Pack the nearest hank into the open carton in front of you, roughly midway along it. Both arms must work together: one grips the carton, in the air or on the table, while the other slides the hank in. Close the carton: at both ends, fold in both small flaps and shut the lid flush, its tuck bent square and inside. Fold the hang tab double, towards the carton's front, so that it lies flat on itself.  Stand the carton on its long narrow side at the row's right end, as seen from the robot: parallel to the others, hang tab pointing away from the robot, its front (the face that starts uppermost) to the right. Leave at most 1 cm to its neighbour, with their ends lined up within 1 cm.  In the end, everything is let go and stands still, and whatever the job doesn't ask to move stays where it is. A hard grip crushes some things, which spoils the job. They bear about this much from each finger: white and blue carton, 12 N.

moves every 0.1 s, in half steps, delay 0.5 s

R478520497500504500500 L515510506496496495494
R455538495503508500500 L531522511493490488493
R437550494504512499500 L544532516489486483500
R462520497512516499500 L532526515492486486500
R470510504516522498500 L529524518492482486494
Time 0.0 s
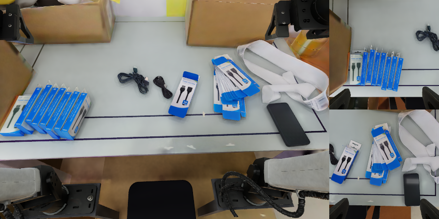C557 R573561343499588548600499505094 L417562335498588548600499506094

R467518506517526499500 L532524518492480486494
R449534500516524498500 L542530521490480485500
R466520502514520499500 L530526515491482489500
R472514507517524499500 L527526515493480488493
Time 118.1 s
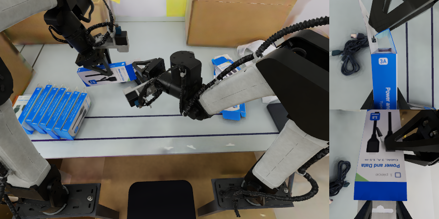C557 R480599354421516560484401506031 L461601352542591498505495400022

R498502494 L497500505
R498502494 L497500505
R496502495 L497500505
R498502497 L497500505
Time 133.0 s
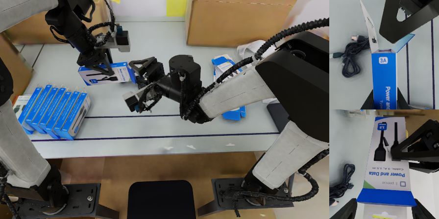C557 R479601352420518558482402506071 L462601352543590498504496400022

R500498500498500501495
R500498500500500500495
hold
hold
hold
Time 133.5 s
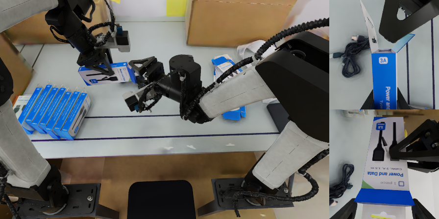C557 R479600352420517558483402506070 L462601352543590498504496400022

hold
hold
R499498498500500500495
R500498500500500500495
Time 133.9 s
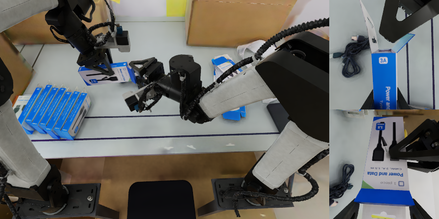C557 R479600352420517558483402507066 L462601352543590498504496400022

R500498500500500500495
hold
hold
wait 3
R503502500
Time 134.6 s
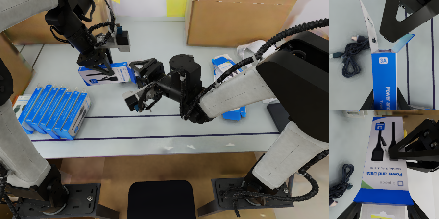C557 R479600352420517558484402506059 L462601352543590498504496400022

R504500502
R507500505
R508500507
R508500507
R510500510
R510498510
R508500507
R504500505
R502502503
R502502503
R502502503
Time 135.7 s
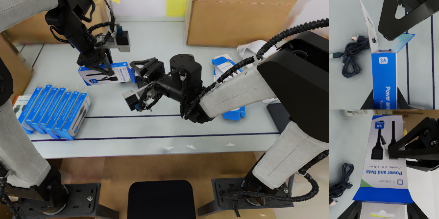C557 R480600353421517559484402506059 L462601352543590498504496400022

hold
hold
hold
hold
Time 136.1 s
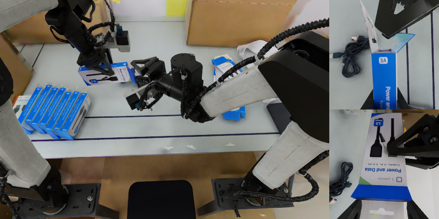C557 R481599353421517559484402506059 L462601352543590498504496400022

hold
hold
hold
R498498501500500500512
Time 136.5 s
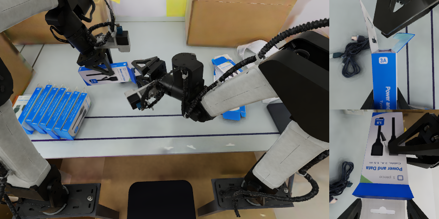C557 R481600353420518558484402507059 L462601352543590498504496400022

R498498501500500500512
R498498501500500500507
hold
R498496501
R498496501
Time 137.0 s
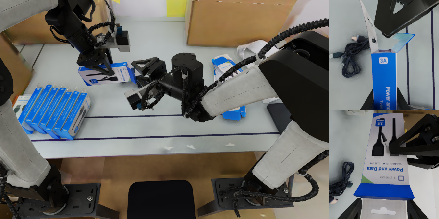C557 R481600353420518558483402507067 L462601352543590498504496400022

R495496497
R489498493
R487500490
R489500493
R491500492
R495500497
R496500498
R496500498
R496500498
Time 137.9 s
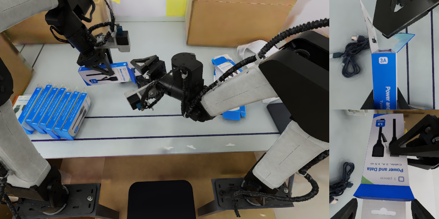C557 R480600352420518557483402507070 L462601352543590498504496400022

R496500498
hold
hold
hold
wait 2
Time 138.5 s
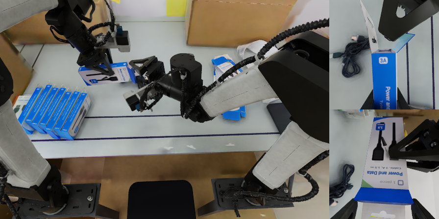C557 R479600351420518557483402507070 L462601352543590498504496400022

R500498500501500502495
R500500500501500502495
R500500500501500502495
hold
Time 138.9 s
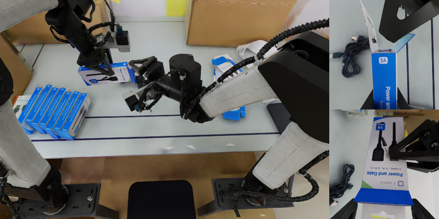C557 R480600352420518558483402507070 L462601352543590498504496400022

hold
hold
hold
R500506500
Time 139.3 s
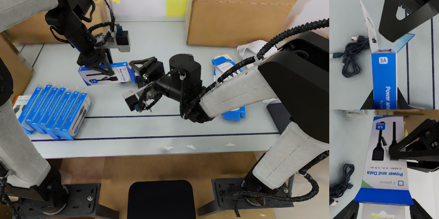C557 R480600352420518558483402507065 L462601352543590498504496400022

R500506500499500498495
R500506500499500498495
R500504500499500498495
R500502500500500500495
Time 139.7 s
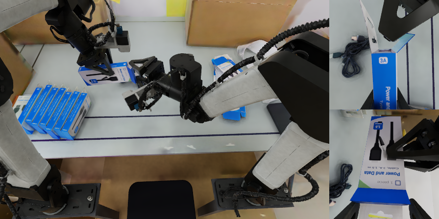C557 R479599352420517558484402506065 L462601352543590498504496400022

R500502500500500500495
hold
hold
hold
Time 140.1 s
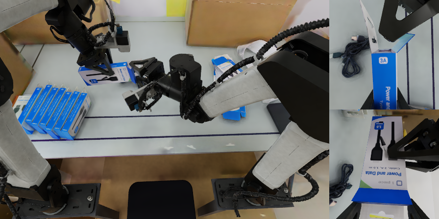C557 R479600352420517558483402506059 L462601352543590498504496400022

hold
hold
hold
hold
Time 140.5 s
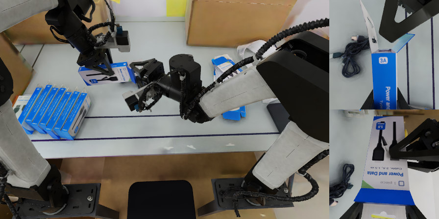C557 R479600352420518558483402507056 L462601352543590498504496400022

hold
R499498498500500500495
R499498498500500500495
R499496498501500502495
R499496498
R499496498
R500496500501500502508
R500496500
R500496500
R499496498
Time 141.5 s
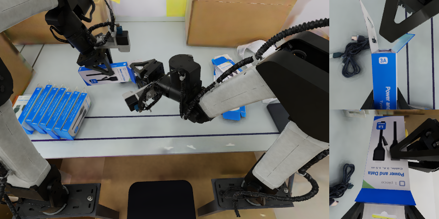C557 R479600352421518558483402507053 L462601352543590498504496400022

hold
hold
R500496497
hold
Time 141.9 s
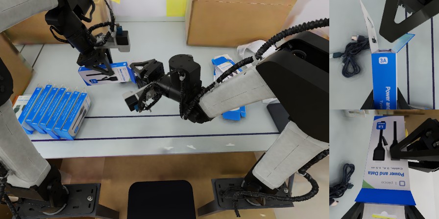C557 R479600352421518558483402507053 L462601352543590498504496400022

hold
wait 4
R502496503
R505496506
R507496509
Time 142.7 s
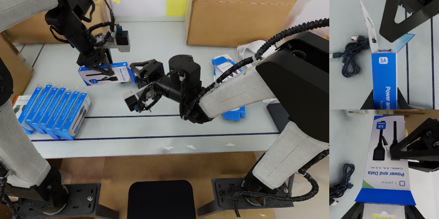C557 R479600352421518558483402507053 L462601352543590498504496400022

R507496512
R505496509
R505496509
R505496509
R505496509
R505496509
R505496509
R505496509
R503496508
R502496506
R501498504
R499498506
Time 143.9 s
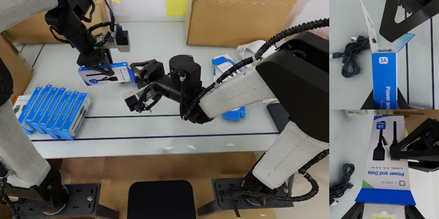C557 R480600352421518558483402507053 L462601352543590498504496400022

R498498504
R498498504
R498498504
R498498504
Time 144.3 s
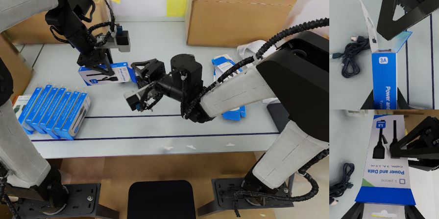C557 R480600352420518558483402507053 L463601352543590498504496400022

R498498504
R500498503
R500498503
hold
hold
R500498503
R501498504
R501498504
R501498504
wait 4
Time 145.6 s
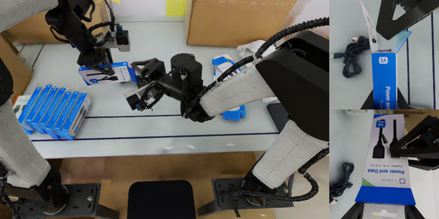C557 R480600353421517558483402506053 L463601353543590499504497400022

R500498500500498500540
R500498500500498500540
R502508496496498498524
R504530486491498492500 L503498498
R504532486489498493500 L503498498
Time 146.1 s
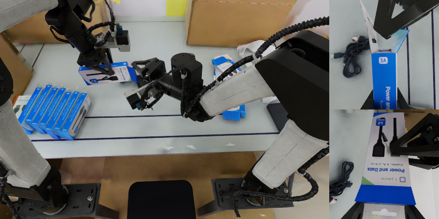C557 R481600353421517558483402506053 L462601353543590499504497400022

R504532486489498493500 L503498498
R506532488491498492500 L503498498
R508526478491510492500 L504498499
R512518470495522494500 L504498499
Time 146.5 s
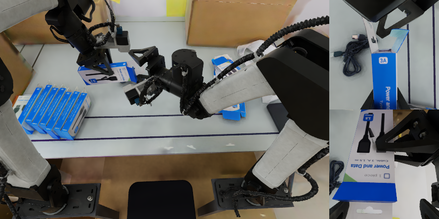C557 R480596355420512559487401502093 L462601353542591499504497400022

R508504465501534494500 L503498500
R508488468506542498500 L503498500
R508486478510550503500 L503498500
R510490484511554507500 L504498502
R508490491512556509500
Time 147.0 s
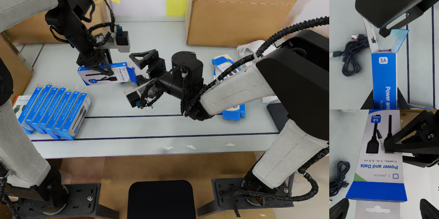C557 R480600351422518560483402507093 L462601352542591498504496400022

R507488499512556509500
R511494511508548507500
R509488518508546507494
R499476521510544510494
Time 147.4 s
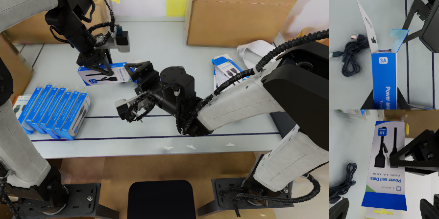C557 R477601344431518570481402506093 L462601352542591498504496400022

R495476517510536510488
R498480514507526509488
R505482516505520509488
R501480517505514509488
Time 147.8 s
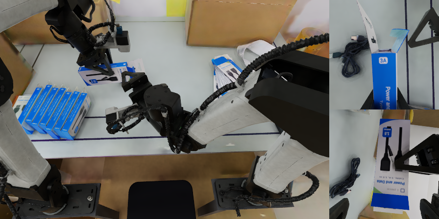C557 R477602341447516583481402507090 L462601352543590498504496400022

R497482515505510509488
R496486518505510509488
R497488522503508508488
R496486524505508509488
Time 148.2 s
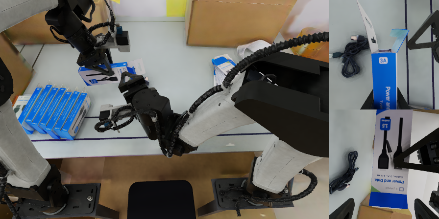C557 R477602342454514588481402506075 L462601352543590498504496400022

R498482527505508509488
R497484522505506509488
R494484518505506509488
R493484513503504508488
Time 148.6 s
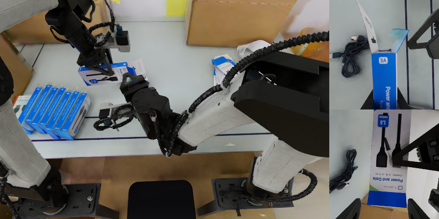C557 R477602342455514588482402506057 L462601352543590498504496400022

R491484512503504508491
R491484512503504508500
R491484512503504508500
R495486509503504508500
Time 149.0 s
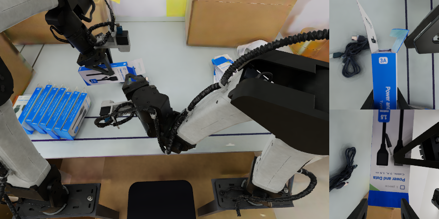C557 R477602344456514589482402506037 L462601352543590498504496400022

R499494506504504505500
R504496505
R504498505
R504496502
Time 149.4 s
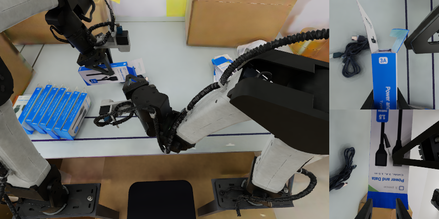C557 R476600345456512589484401506031 L462601352543590498504496400022

hold
hold
hold
hold
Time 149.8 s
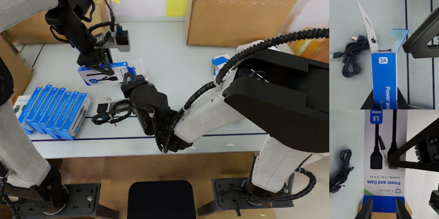C557 R476600346457511589486401505031 L462601352543590498504496400022

hold
R501504507
R503506510
R503504513
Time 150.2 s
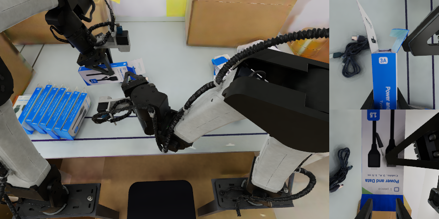C557 R476600346458510590486401505031 L462601352543590498504496400022

R501502512
R499500508
R500502510
R500502513
R497502512
R496502514
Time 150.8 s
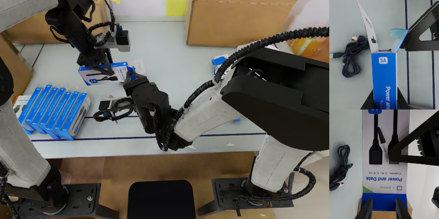C557 R478600348459510591486401505031 L462600353543590498504496400022

R496502511
R495502507
R497502502
R496502501
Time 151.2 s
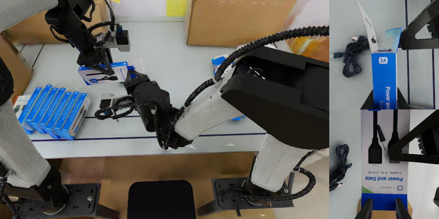C557 R478600349459510591487401505031 L462600353543590498504497400022

R496502501
R497502502
R497502502
hold
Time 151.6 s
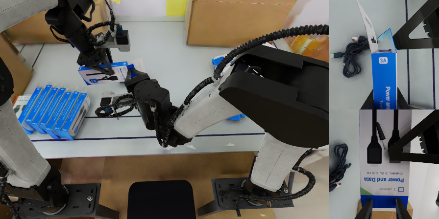C557 R478600350459510591487401505031 L462600353543590499504497400022

hold
hold
hold
R503500490493496501500
R508496481486492501500
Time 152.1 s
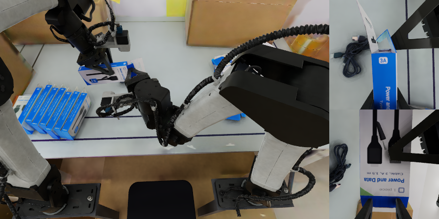C557 R478600351458510590486401504031 L462600353543590499504497400022

R510496474484476502500
R514494469485462504500
R515502470487460503500
R508514471487460500500
R498514468487460500500
R498510468490462500500
